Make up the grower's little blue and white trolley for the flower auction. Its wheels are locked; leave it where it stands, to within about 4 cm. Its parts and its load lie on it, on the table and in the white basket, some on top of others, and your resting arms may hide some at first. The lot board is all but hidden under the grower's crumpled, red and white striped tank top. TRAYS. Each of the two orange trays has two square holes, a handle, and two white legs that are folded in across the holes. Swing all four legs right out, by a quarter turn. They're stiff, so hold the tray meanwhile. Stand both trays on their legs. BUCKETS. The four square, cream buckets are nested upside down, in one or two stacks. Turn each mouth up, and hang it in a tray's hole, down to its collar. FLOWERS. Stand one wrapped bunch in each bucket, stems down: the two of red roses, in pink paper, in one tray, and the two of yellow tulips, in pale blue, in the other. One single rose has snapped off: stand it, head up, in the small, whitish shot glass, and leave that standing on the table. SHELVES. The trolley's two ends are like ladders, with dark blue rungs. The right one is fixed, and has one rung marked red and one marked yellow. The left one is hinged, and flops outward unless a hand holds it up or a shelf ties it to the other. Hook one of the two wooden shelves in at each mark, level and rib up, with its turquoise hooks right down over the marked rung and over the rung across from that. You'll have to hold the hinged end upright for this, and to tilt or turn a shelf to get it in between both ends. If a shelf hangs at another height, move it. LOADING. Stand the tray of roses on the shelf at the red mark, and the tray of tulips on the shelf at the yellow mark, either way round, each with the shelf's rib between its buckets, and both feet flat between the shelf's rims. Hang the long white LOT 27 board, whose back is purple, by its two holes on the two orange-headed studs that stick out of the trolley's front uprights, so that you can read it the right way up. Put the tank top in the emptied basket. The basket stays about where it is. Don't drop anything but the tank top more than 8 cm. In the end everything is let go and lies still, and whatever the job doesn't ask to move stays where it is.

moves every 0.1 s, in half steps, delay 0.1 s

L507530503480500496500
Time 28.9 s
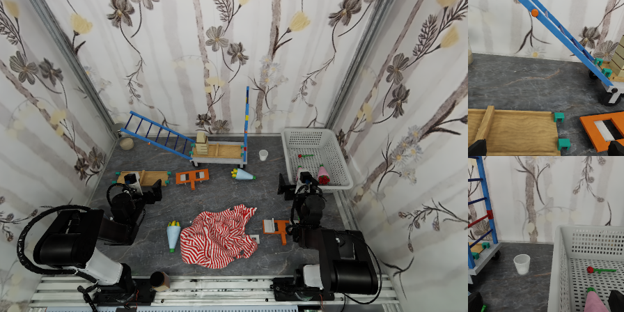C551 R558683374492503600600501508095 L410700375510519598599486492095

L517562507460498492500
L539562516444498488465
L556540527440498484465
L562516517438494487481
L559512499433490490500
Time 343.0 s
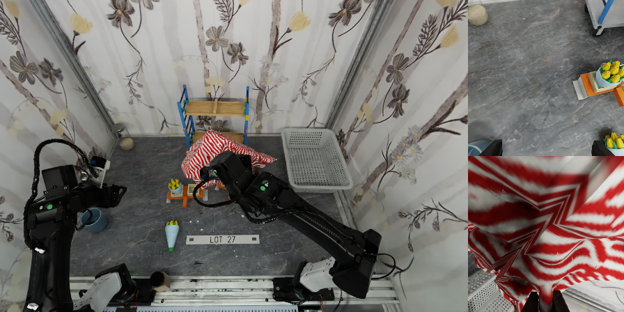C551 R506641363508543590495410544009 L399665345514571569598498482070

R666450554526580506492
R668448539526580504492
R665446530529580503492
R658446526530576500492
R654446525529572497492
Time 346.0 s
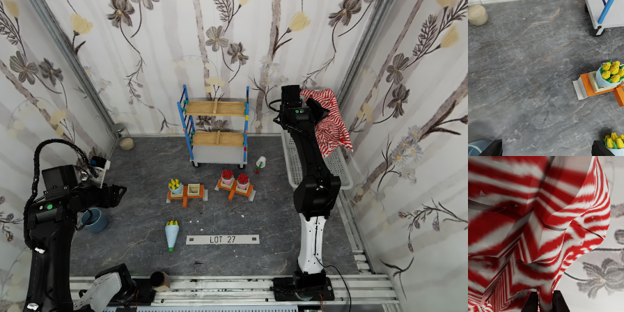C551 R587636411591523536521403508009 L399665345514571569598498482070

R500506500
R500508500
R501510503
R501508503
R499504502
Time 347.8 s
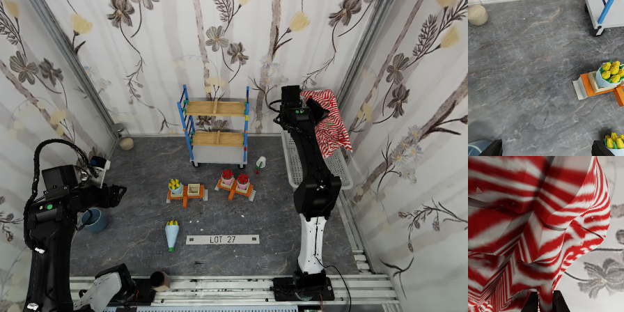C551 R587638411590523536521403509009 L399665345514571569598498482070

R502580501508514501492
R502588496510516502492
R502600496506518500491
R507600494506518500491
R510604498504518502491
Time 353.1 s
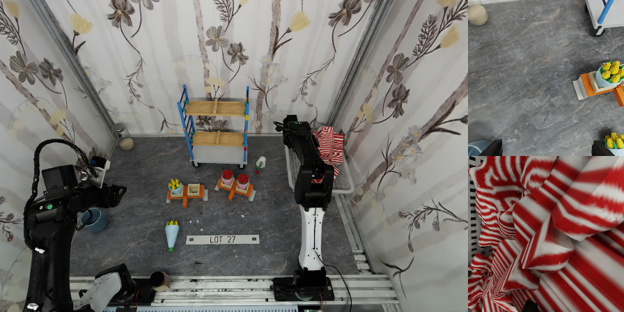C551 R593688404580559509558419509009 L399665345514571569598498482070

R483534510499500513492
R483530510500500511492
R486524507501500509492
R487518505501498507492
R490516504500498506492
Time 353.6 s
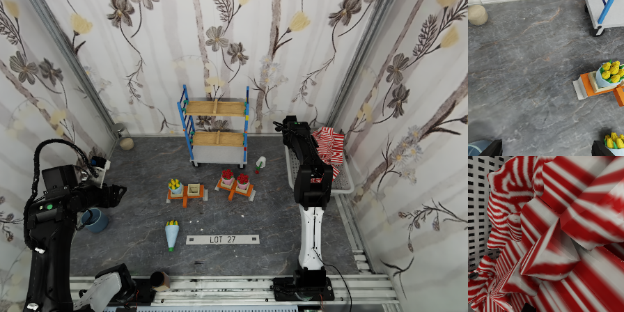C551 R592690404579561508561421508009 L399665345514571569598498482070

R491514505
R494512504
R497510503
R499506502
hold
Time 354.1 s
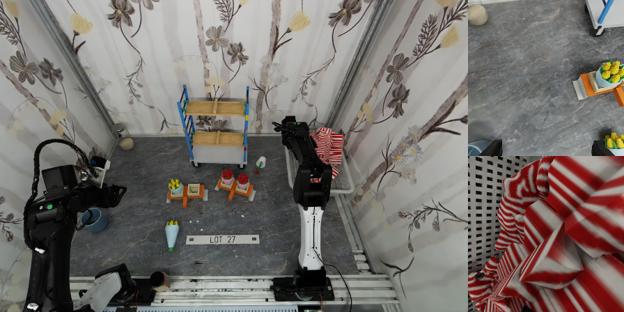C551 R591691405578563508562422509009 L399665345514571569598498482070

hold
hold
hold
hold
hold
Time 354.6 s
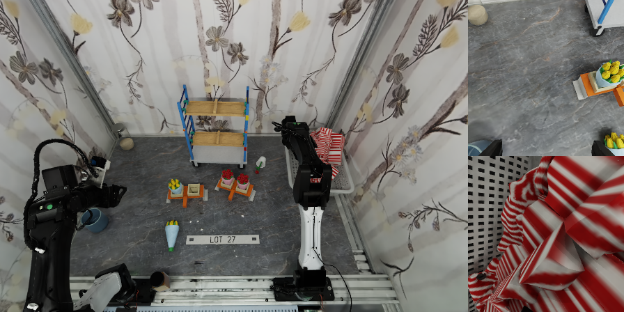C551 R591691405577563509563423509009 L399665345514571569598498482070

hold
hold
R502500496
R502500496
R502500496
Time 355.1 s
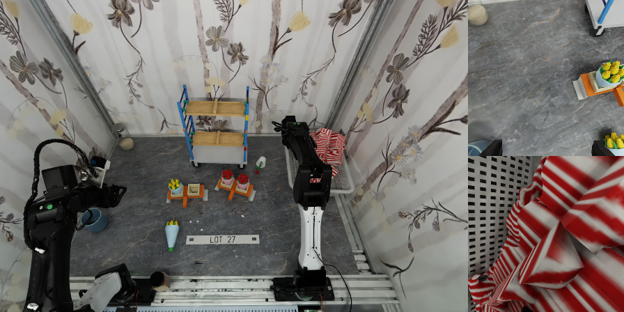C551 R591692406577564509563423508009 L399665345514571569598498482070

R502500496
R502500496
R502500496
R502500496
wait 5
R501498498501500498540
R501500498501500498540
R501498498501500498535
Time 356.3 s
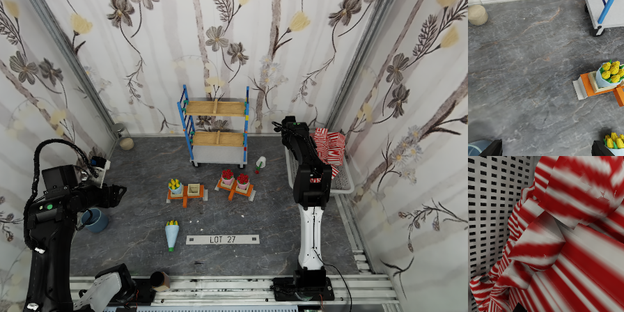C551 R591693405576564509563423508033 L399665345514571569598498482070

R504488502501500498508
R505480504
R505478504
R504478506504500495500
R505482504
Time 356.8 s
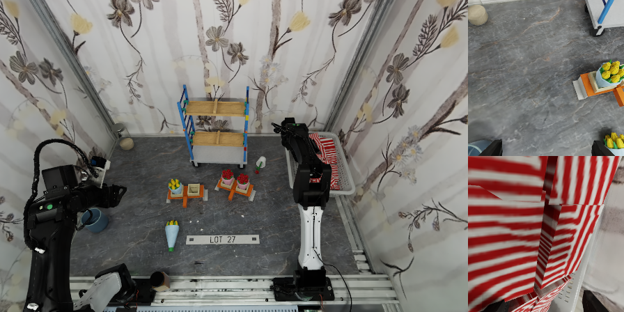C551 R591694405576565508564424509054 L399665345514571569598498482070

R504486500
R504490495499500497500
R495484487495500496500
R483476478491500496500
R462454487499500497500
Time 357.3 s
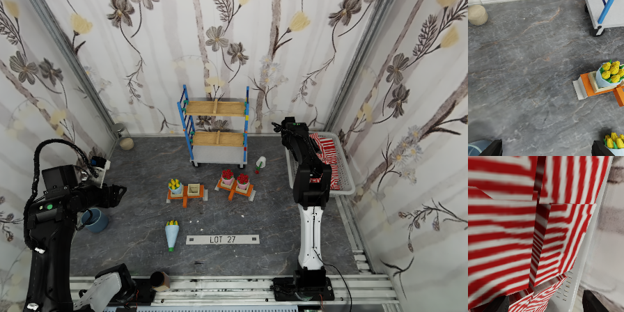C551 R590693404576564507564424510054 L399665345514571569598498482070

R444440500508502497500
R439432507530502500500
R443434502544502503500
R456434486537504505500
R462402487539504505500
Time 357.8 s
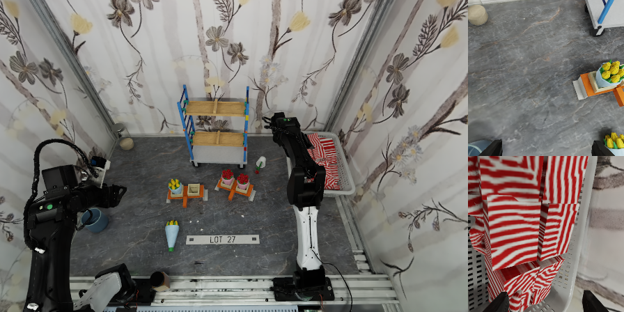C551 R579685405576564514564423505054 L399665345514571569598498482070

R475402498537504505500
R484422498529502503500
R496446494519502501500
R501460492513504501500
R503464493511502500500
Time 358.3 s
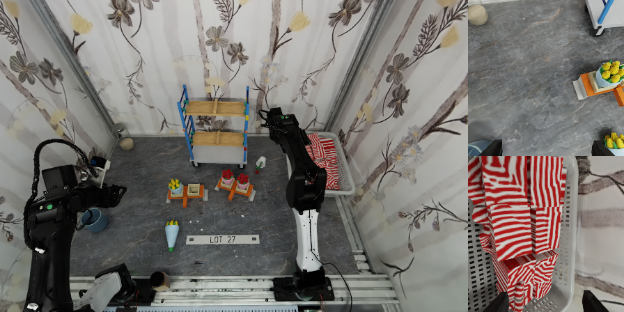C551 R575677405574563522566425495054 L399665345514571569598498482070

R503464493511502500500
R502464494511502500500
R502466494511502500500
R502474496509502499500
R501484498
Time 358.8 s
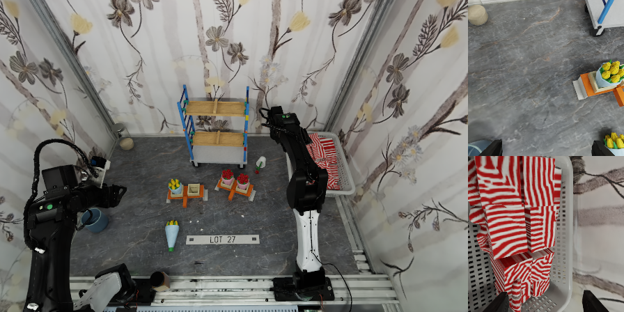C551 R575674404574563523566425492054 L399665345514571569598498482070

R500496500
R499504502
R499506502
R499506502
R498506504
R499506502
R499506502
R499506502
R499506502
R499506502
R499506502
R499506502
R499506502
R500504500
R500504500
R500504500
R500506500
R506516490503510514500
R515526478510522528500
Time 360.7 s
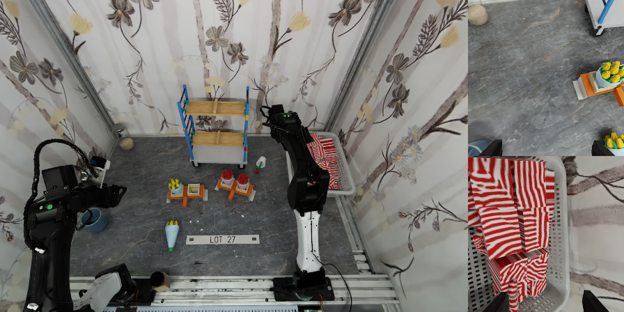C551 R575672404575562524566425489054 L399665345514571569598498482070

R535540452518546551508
R553548429524564566508
R562540409530580575500
R554522401536588575500
R531508405537590572500
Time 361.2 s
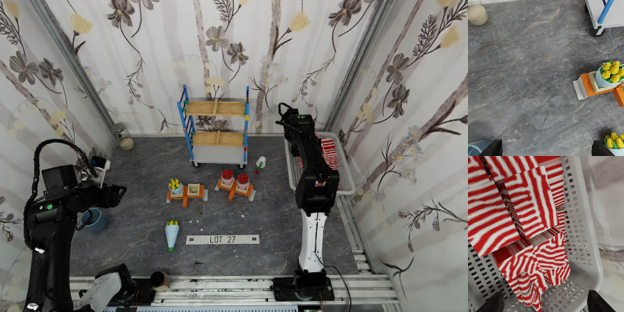C551 R585681395561578509574447460061 L399665345514571569598498482070

R512506408534588568500
R500510411529588566500
R493512413525590565500
R488508415522592561500
R483502415520594560500
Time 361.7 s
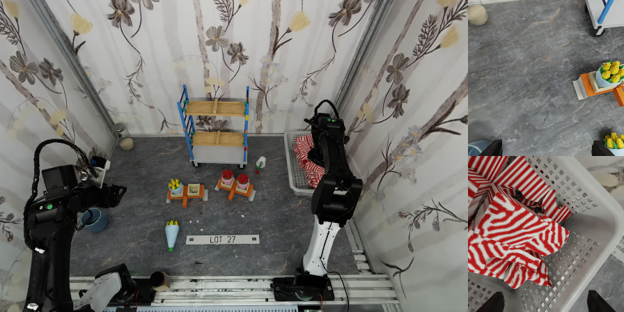C551 R592685378533594499551481416061 L399665345514571569598498482070

R480498422519592558500
R479494431520590556500
R481516451518570544500
R483538469515552532500
R481556488511530520500
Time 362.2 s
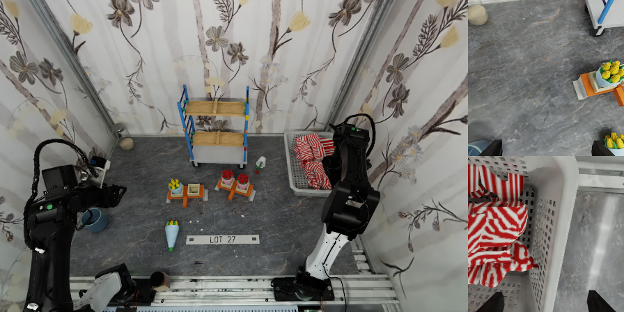C551 R593688365506600498503498400061 L399665345514571569598498482070

R486562503512516514500
R488556508511508509500
R491548507512504507500
R491540507510502506500
R490538502508502508500
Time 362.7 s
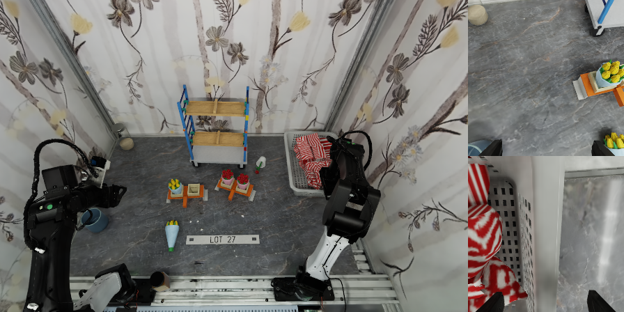C551 R592702363502600497494497400061 L399665345514571569598498482070

R487524499507502509500
R485516494504502510500
R485506494502502510500
R485498494502502510500
R487496495502502510500
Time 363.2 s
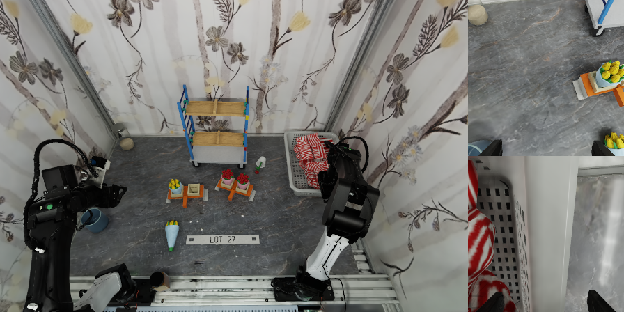C551 R592707363502600498494498400061 L399665345514571569598498482070

R486496492502502510500
R486496492502502510500
R486496492502502510500
R488496493501502507500
R493492495
R497492497
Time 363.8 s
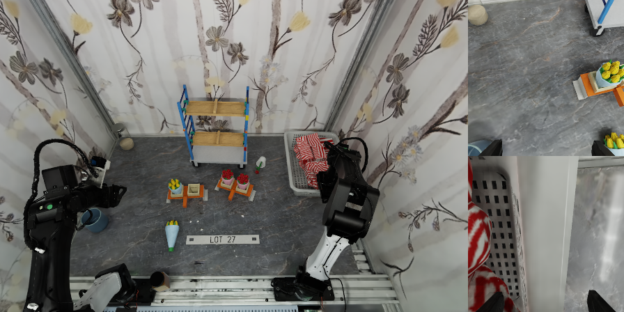C551 R591707363499600499494499400061 L399665345514571569598498482070

R498496495
R500498494
R502500496
hold
hold
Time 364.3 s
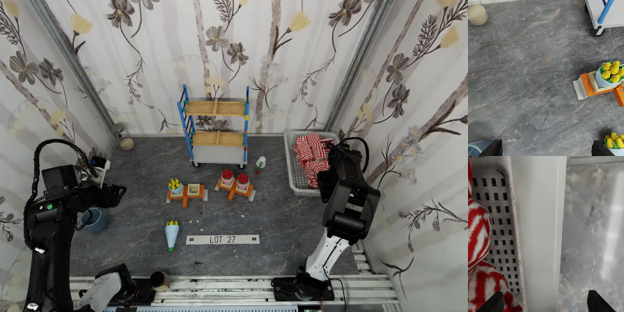C551 R590707362498600499493499400061 L399665345514571569598498482070

hold
hold
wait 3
R500500500500500500460
R500500500500500500460
R500502500500500500460
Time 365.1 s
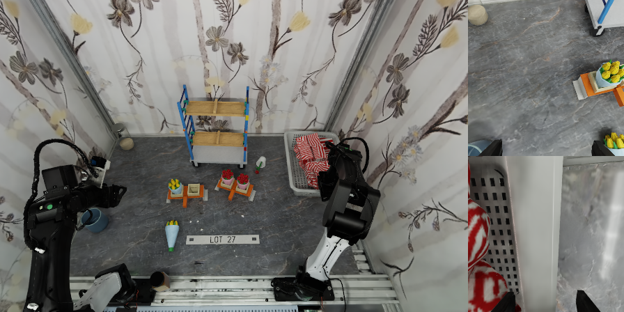C551 R590707362497600499493499400033 L399665345514571569598498482070

R501502498500500500477
R500502496498500499481
R499504493496500500481
R499504493496500500481
R499504493
R500504494
R499504493
R499504493
R498502499496498500490
R498502506
R498502516496494500490
R497502527496492500490
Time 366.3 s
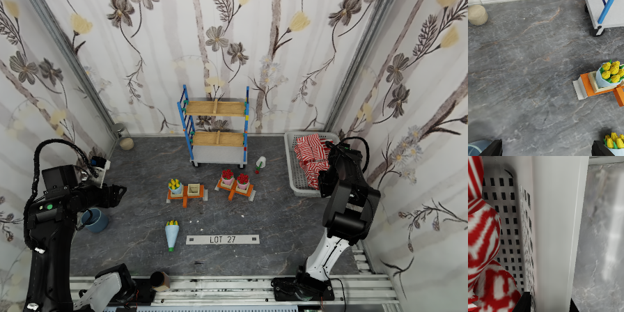C551 R590706363498600501493500400019 L399665345514571569598498482070

R497506527497494501490
R495512522497494501490
R495514511496494500490
R494514508496494500490
R495514507496494500540
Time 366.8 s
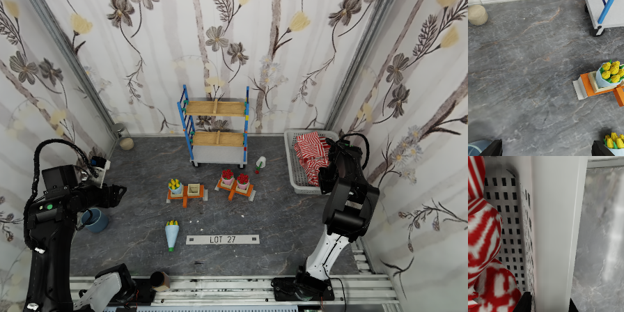C551 R591705366498600501494501400019 L399665345514571569598498482070

R494514504496496500540
R493506501493496501535
R494496504497496501506
R494464504499496502500
R496432505501496503500
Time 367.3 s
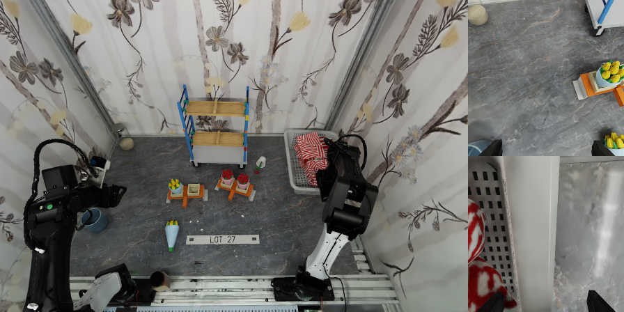C551 R590706363496600494495494400061 L399665345514571569598498482070

R500412515504496500500
R501408518507496499500
R501438518507498499500
R501466518507498499500
R500490515
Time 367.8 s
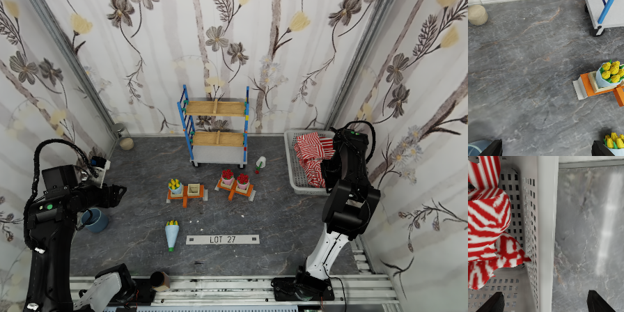C551 R590691365498600497495497400061 L399665345514571569598498482070

R501496518506498500500
R502496520507498499500
R502496522509498499500
R503496523509498499500
R503496523509498499500
R502496522509498499500
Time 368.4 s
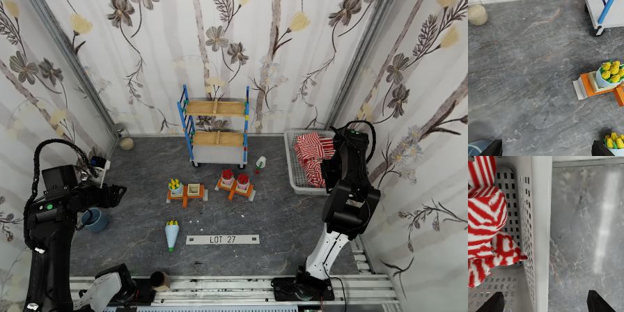C551 R590691364497600496495496400061 L399665345514571569598498482070

R501498518507498499500
R499498513
R498498510
R500500506
hold
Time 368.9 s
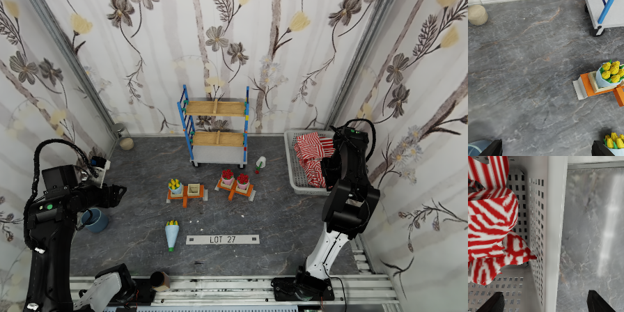C551 R590690367498600499495499400061 L399665345514571569598498482070

hold
hold
hold
R474500505503490499500
R450500512506482496500
R393502512509462495512
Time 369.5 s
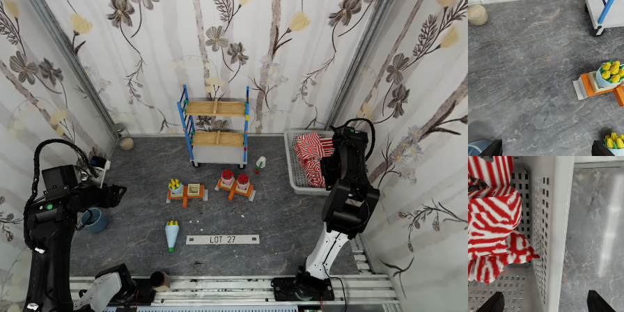C551 R589691368498600500498500400061 L399665345514571569598498482070

R353500504509450493512
R334490488515442491507
R335484479519442491500
R351488462519444491500
R361494453518444492500
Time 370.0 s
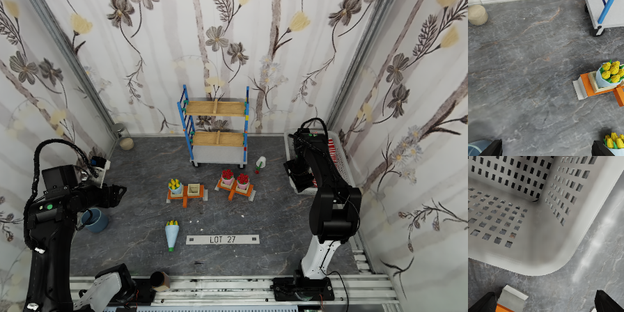C551 R556693367499600503535503406073 L399665345514571569598498482070

R372502438518444492500
R376504429518444494500
R377498447518446494500
R376492470517450496500
R366488499517454496500
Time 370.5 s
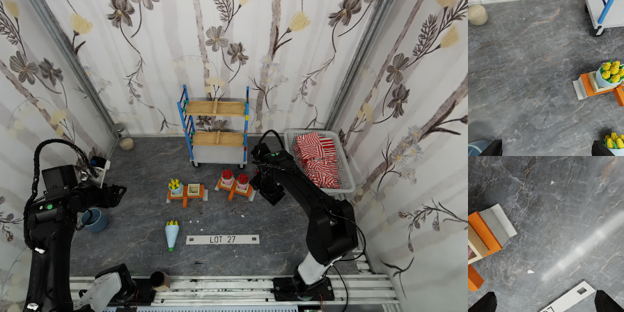C551 R526694354498600509571507430073 L399665345514571569598498482070

R356486514516456498500
R347488519516458498500
R349492509513460499500
R356496492513462499500
R360496483513462499500
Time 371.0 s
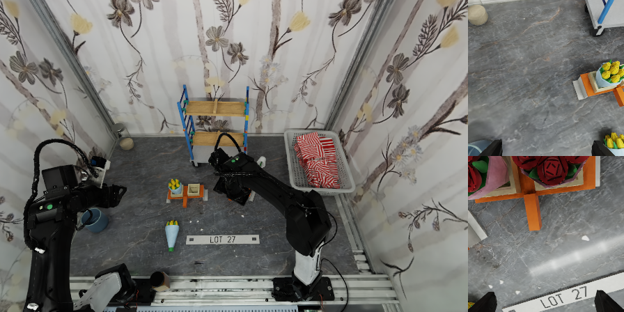C551 R494694353493599514590512458073 L399665345514571569598498482070

R362500467513462501500
R363504459513464501500
R365508444513464501500
R364510435513464501500
R370514427514464504500
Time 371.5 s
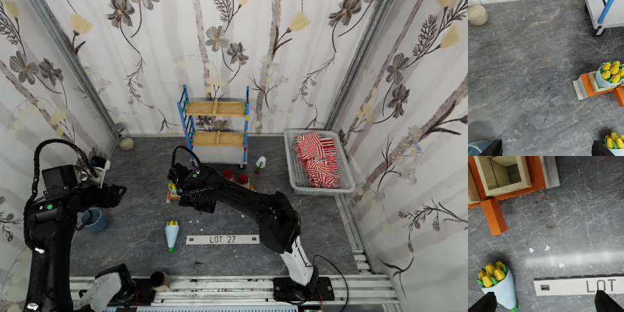C551 R463696343487598516598516485073 L399665345514571569598498482070

R376516423513466505500
R406532450513476505500
R427546478510486506500
R463546506509496504500
R486540522506502500500
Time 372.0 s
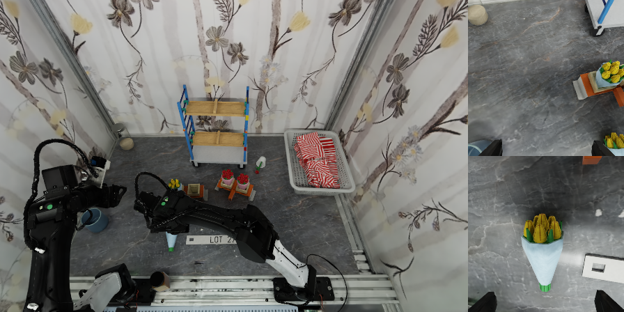C551 R441703327481597515598518507073 L399665345514571569598498482070

R497524523506502500500
R502514520507502499500
R505512519505504498500
R508510518505504498500
R506510518505504498500
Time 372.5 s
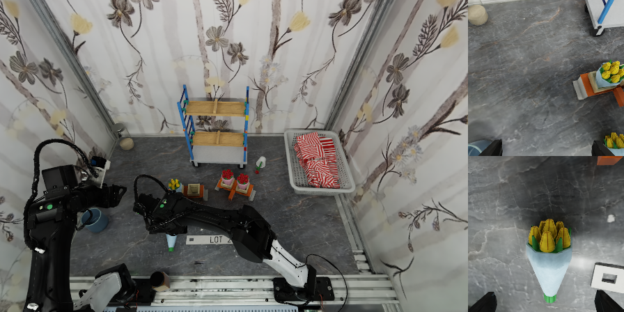C551 R439706328480597516598519508073 L399665345514571569598498482070

R506510518505504498500
R506508516505504498500
R506508511
R503506503
R500502500
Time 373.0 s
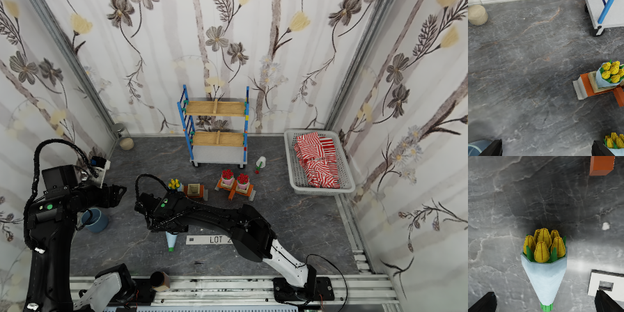C551 R440707330482597518598517507073 L399665345514571569598498482070

hold
hold
hold
R490512502499496502500
R482524508500494504500
R478548512500492504500
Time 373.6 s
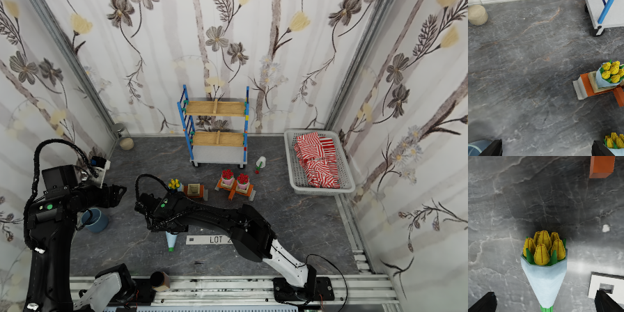C551 R440708331481596519598518507073 L399665345514571569598498482070

R477564514500492504500
R481566514499494502500
R482558512
R484538508497496503500
R490524504
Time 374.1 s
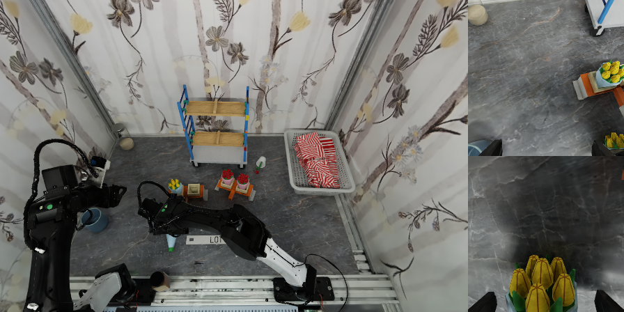C551 R438721333482597519598516510073 L399665345514571569598498482070

R492508503
R494500500
R494498498
R495498496
R496498494
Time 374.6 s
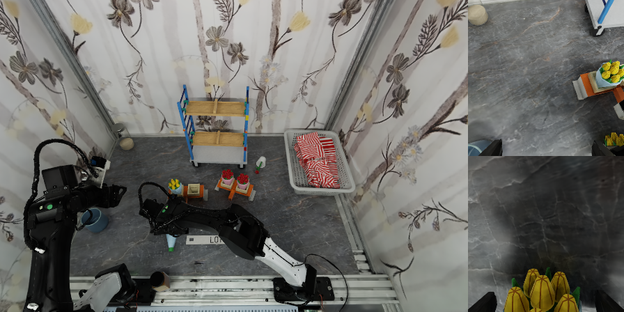C551 R437723334482596519598517510073 L399665345514571569598498482070

R496498494
R497498497
R499498497
hold
hold
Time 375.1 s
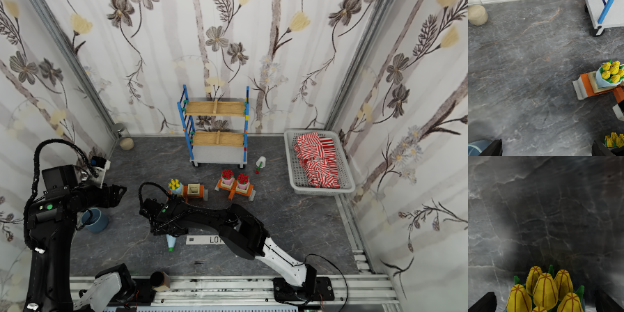C551 R437723333481597517598518511073 L399665345514571569598498482070

hold
R500496500
R500496500
R499496502
R500496500
R500496500
R499496502
R500496500501500498464
R500496500501500498464
R504494500501500498480
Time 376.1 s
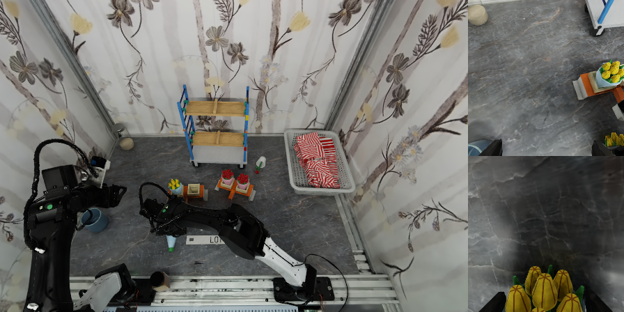C551 R437723333481597517598518511055 L399665345514571569598498482070

R508494497500500496487
R505470498500500496487
R503446497499498497487
R480408516506492516490
R459386535514486534490
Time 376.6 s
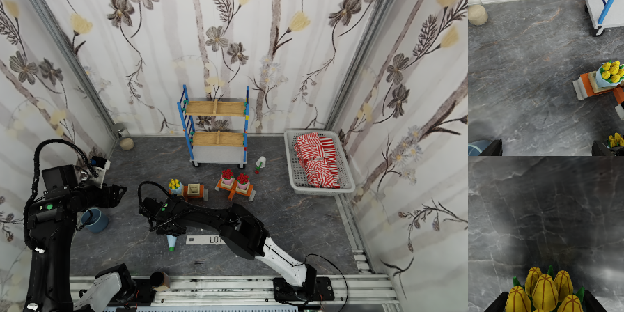C551 R437720333482597516598516511052 L399665345514571569598498482070

R463372563525474554490
R464352587537464572490
R492348592552456578490
R498344592562454580490
R518344572576452577490
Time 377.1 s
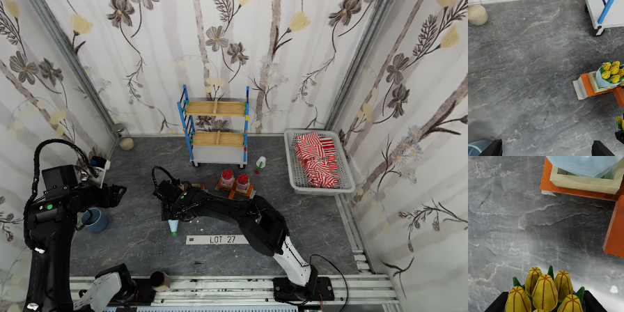C551 R440707345456587524588537528052 L399665345514571569598498482070

R527336559585452576490
R550330536598456571490
R565320525608460569490
R545322532612466564490
R520328545614470558490
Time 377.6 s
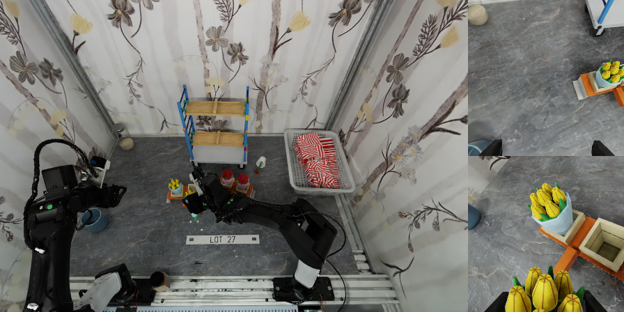C551 R458693354427555540566541563052 L399665345514571569598498482070

R471352581615476552490
R446382603613482545490
R440450597593488532490
R450488579574492524490
R471484540552494520490
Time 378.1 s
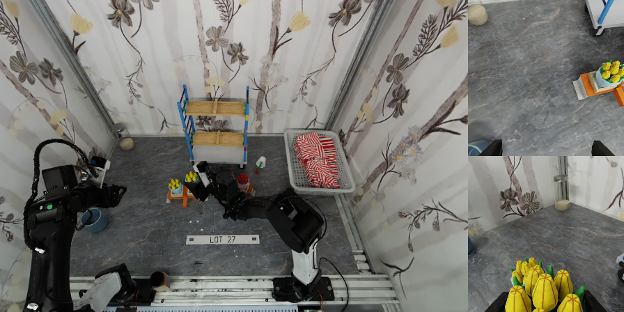C551 R455688372416518551553513584052 L399665345514571569598498482070

R480476518534494516490
R488470504521496513490
R490466502516496513490
R490460502514496512490
R490460502514496512490
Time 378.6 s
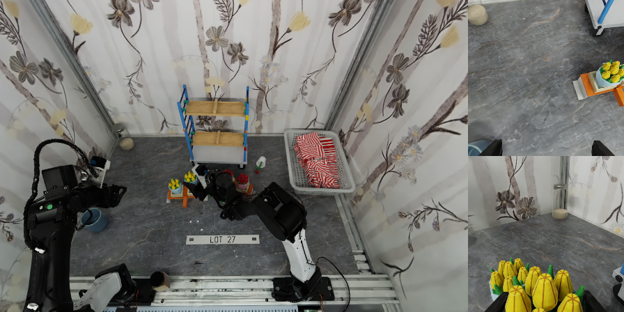C551 R453691375414510551551503586052 L399665345514571569598498482070

R492464503512496512490
R492464503512496512490
R492466503511498511490
R495472502510498508490
R497480501506500507490
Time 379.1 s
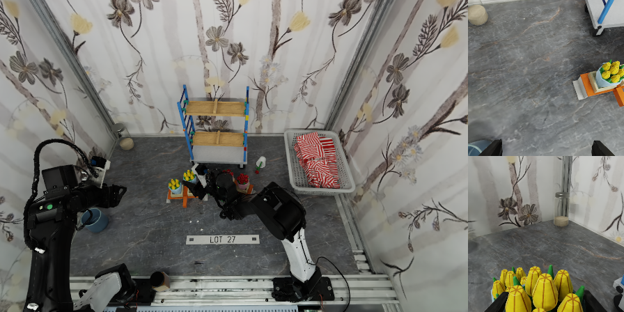C551 R452688376413505550550502587052 L399665345514571569598498482070

R500494500
hold
R500504500
R500504500
R500504500
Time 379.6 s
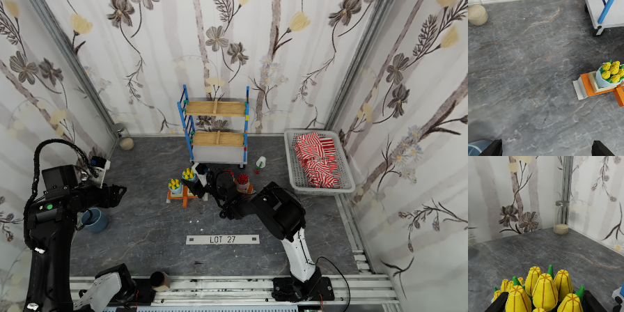C551 R451686376413502550550500587052 L399665345514571569598498482070

R500504500
R500504500
R500504500
R500504500
R500504500
R500504500
R500504500
R500504500
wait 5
R500504500
R501508498502500501490
R499518497
